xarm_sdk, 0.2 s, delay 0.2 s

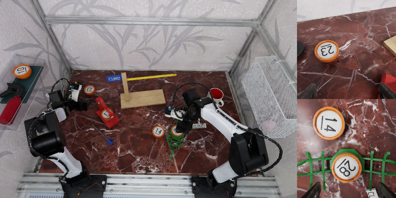R 274 -155 106, 10 29 -95, 95 -31 1, 83. L 431 384 100, 78 -32 -53, -34 -94 5, 86. Camera -146 6 945, 57 0 -82, 2 -100 1
right.set_servo_cartesian([273.8, -155.1, 106.3, 179.5, -17.9, 72.1])
right.set_gripper_position(733)
left.set_servo_cartesian([430.9, 383.6, 100.3, 174.2, -57.6, -15.2])
left.set_gripper_position(767)

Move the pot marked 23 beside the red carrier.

right.set_servo_cartesian([273.7, -155.2, 106.3, 179.5, -17.9, 72.1])
right.set_gripper_position(742)
left.set_servo_cartesian([485.6, 399.2, 97.4, 175.3, -52.7, -3.8])
left.set_gripper_position(778)
